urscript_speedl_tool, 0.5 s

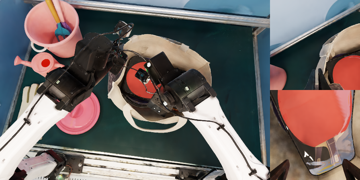R 112 586 139, 5 97 22, 56 -21 80, 96. L -43 501 273, 39 54 75, 80 20 -56, 7. Camera 803, 1 97 25, 100 -1 0

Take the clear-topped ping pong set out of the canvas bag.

speedl(in_tool([-0.012, -0.013, 0.051, -0.23, -0.11, 0.05]), a=5) # right
rq_move(1) # right
speedl(in_tool([0.000, 0.000, 0.000, 0.00, 0.00, 0.00]), a=5) # left
rq_move(255) # left
